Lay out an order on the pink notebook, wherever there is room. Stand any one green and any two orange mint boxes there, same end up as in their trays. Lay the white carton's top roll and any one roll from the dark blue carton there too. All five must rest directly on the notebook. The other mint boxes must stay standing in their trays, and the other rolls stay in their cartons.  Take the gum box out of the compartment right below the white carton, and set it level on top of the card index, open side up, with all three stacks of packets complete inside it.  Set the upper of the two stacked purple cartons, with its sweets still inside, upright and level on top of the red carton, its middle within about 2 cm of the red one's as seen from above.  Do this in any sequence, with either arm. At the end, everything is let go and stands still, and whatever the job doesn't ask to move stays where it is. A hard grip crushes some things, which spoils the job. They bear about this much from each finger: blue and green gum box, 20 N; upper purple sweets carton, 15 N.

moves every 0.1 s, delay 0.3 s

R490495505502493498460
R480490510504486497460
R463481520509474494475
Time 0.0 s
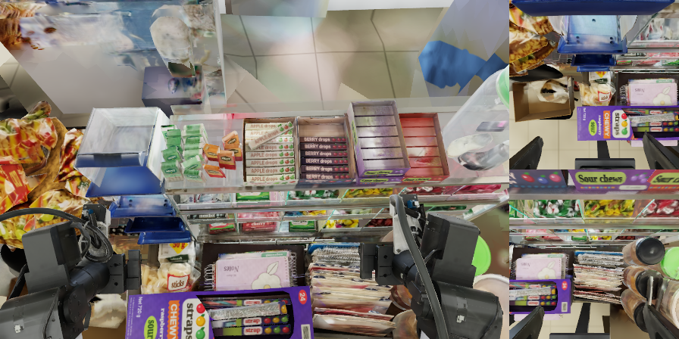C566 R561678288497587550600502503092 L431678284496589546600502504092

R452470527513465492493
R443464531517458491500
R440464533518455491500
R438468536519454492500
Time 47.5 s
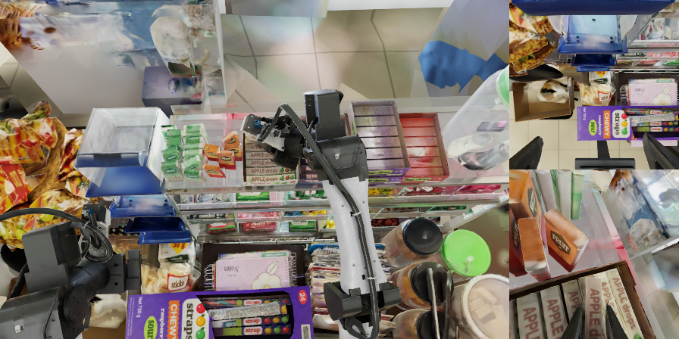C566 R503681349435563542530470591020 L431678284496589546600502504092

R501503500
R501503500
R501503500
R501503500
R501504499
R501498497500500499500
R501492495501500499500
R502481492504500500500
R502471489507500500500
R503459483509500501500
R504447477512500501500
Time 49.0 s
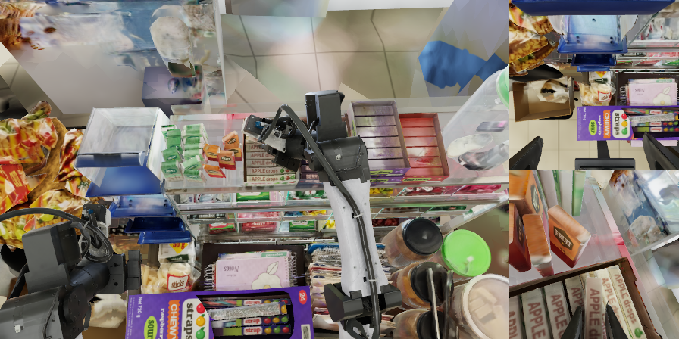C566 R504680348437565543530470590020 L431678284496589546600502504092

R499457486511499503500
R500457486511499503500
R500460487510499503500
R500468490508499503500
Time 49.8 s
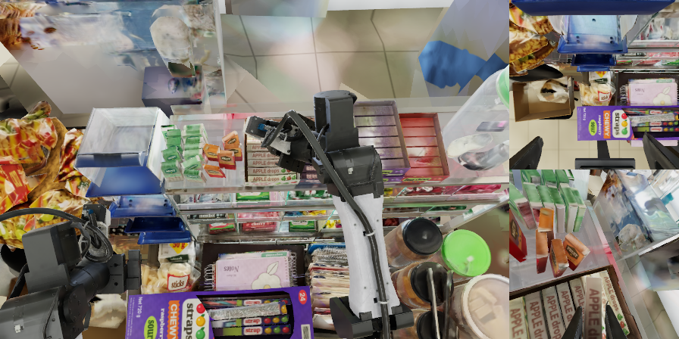C566 R505667343436559550531461586019 L431678284496589546600502504092

R498511504497499500500
R497512503497499500500
R498510503
R499505501
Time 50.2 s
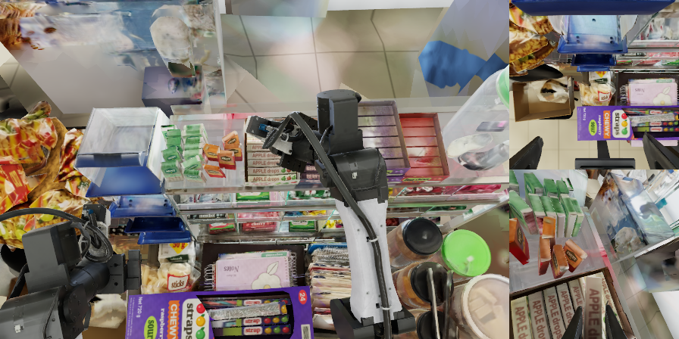C566 R505665343436557551531459586019 L431678284496589546600502504092

R499503501
R499504501
R499503501
hold
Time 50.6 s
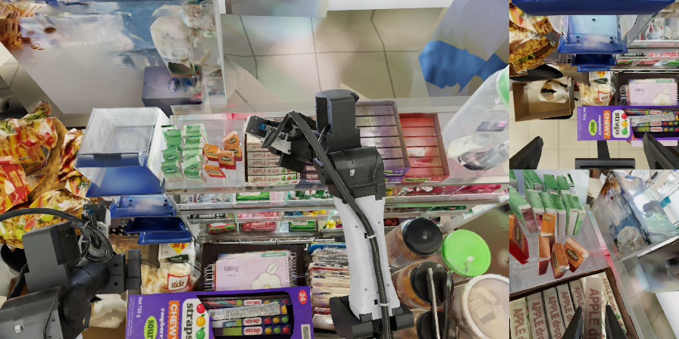C566 R505667344436558549531461587019 L431678284496589546600502504092

hold
hold
R501500489
R501499478
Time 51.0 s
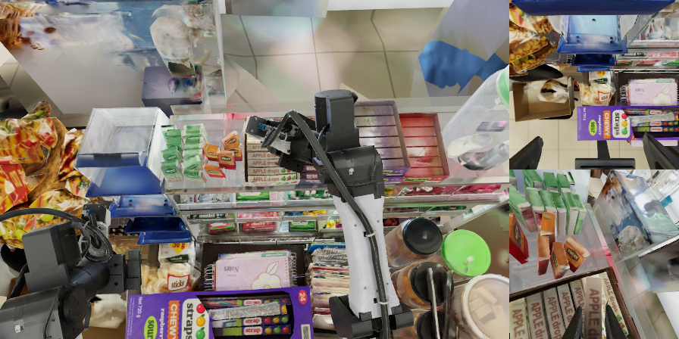C566 R505668344435559549531461587019 L431678284496589546600502504092

R504492460
R504475449504500501500
R503469446506500501500
R502474448505501501500
R502483450503501500500
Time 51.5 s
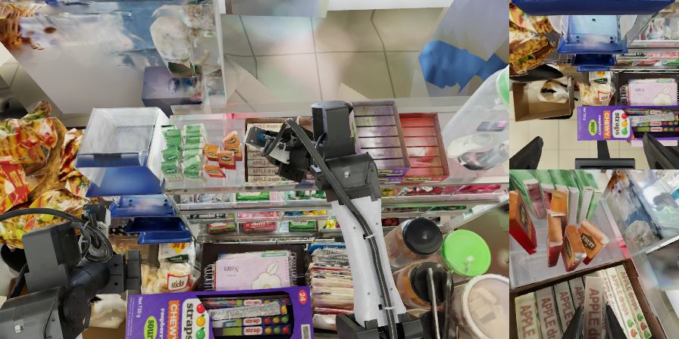C566 R505675339436562545530466589019 L431678284496589546600502504092

R503488452
R503488466503503500500
R504490467503502500500
R504495462502502500500
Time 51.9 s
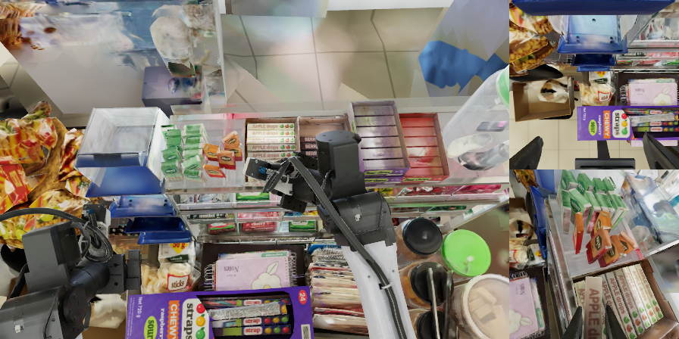C566 R504670321434560545529464589019 L431678284496589546600502504092

R504498455
R504493467503501500500
R504503475503499500500
R503519480502497499500
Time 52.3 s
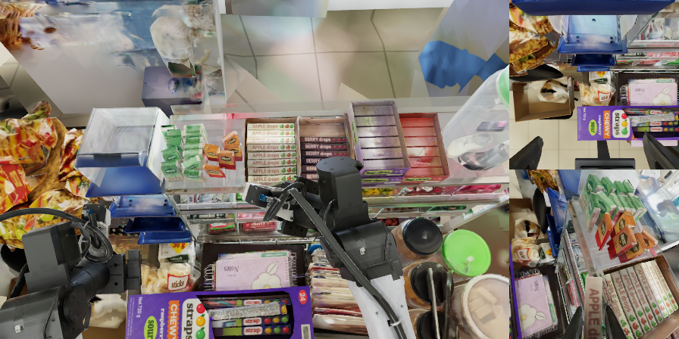C566 R504671309434560545528465589019 L431678284496589546600502504092

R502532477500495498500
R500532481501493499500
R498530485503491500500
R498532488502489500500
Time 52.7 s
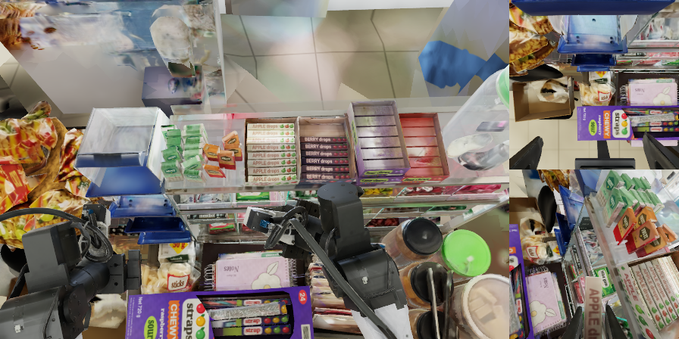C566 R505676303434561544527465590019 L431678284496589546600502504092

R499520490502491500500
R499519492503491500500
R500524495504492500500
R501534495502491499500
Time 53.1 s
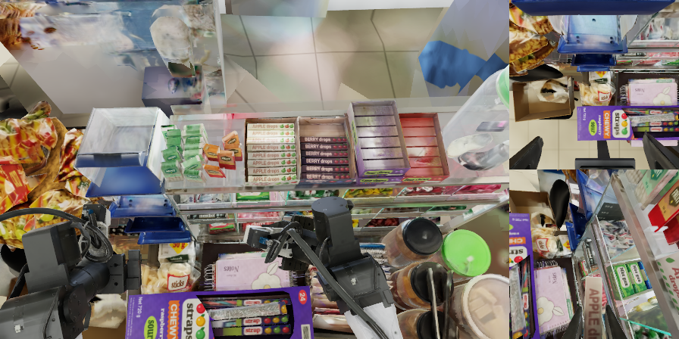C566 R504692299431563535519468593019 L431678284496589546600502504092

R502524496501493499500
R502525497501493500500
R501530498502492500500
R501539497500491500500
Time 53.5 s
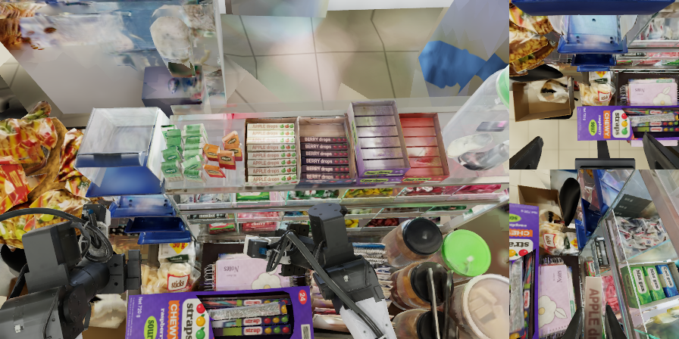C566 R503700297428562531512467594019 L431678284496589546600502504092

R502529497500493499500
R502528497500493500500
R501529498502492500500
R501539497500491500500
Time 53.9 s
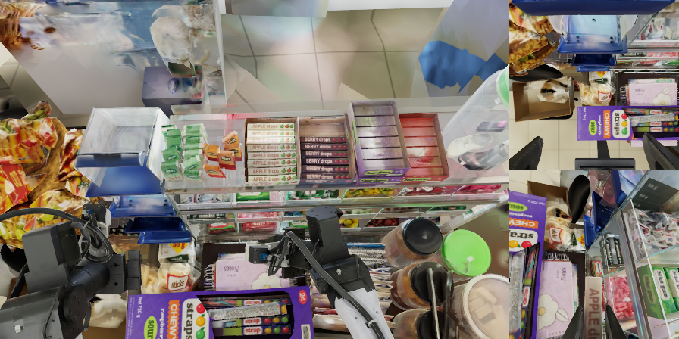C566 R502712297426563525505469595019 L431678284496589546600502504092

R502529497500493500500
R502527497501493500500
R501529499502492500500
R501539497500491500500
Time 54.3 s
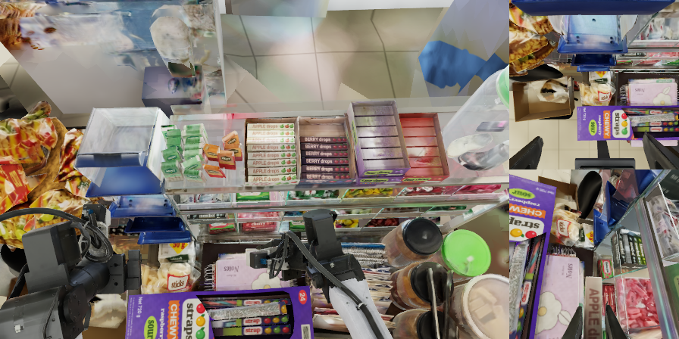C566 R502725295425564517497471596019 L431678284496589546600502504092

R502529497500493500500
R502527498501494500500
R501528501502495501500
R502533500500496501500
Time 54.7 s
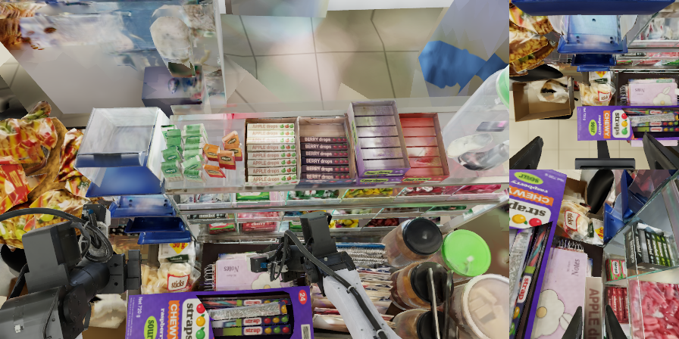C566 R502737294425565510490473596019 L431678284496589546600502504092

R503537498499497500500
R503536500
R503529500
R503526499
